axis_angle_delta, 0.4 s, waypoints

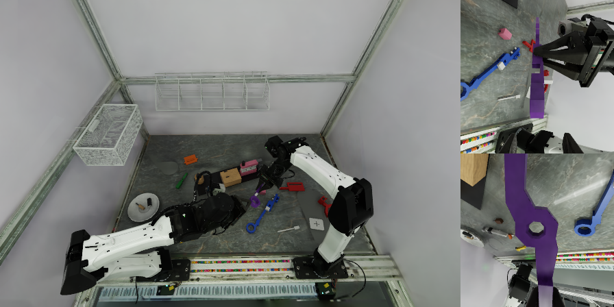R 263 -75 182, -21 50 -84, -59 -75 -30, 10. L 160 -2 246, 50 -68 -54, 24 -49 84, 41. Camera -114 58 871, 64 -2 -77, -2 -100 1

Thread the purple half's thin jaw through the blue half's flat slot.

right position: 0.1 0.0 0.1; rotation: 0.45 -0.89 0.00 0.3; gripper: 0.0
left position: 1.0 -1.4 -1.2; rotation: -0.70 -0.70 -0.11 1.0; gripper: 4.0
